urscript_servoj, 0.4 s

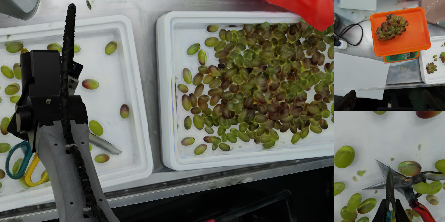R joints 0 118 68 -47 11 29, 317 -245 43, -12 -19 -97, -46 -86 23, 15. L joints 13 78 99 -84 7 11, 275 254 385, 47 -1 -88, 0 -100 2, 93. Camera 377 -51 1054, -4 -38 -92, -4 -92 39
servoj([-0.0005, 2.0569, 1.1849, -0.8244, 0.1913, 0.5012]) # right
rq_move(214) # right
servoj([0.2308, 1.3527, 1.7271, -1.4730, 0.1180, 0.1913]) # left
rq_move(0) # left

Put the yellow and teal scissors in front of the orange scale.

servoj([0.0080, 2.0124, 1.2043, -0.8661, 0.1901, 0.5102]) # right
rq_move(255) # right
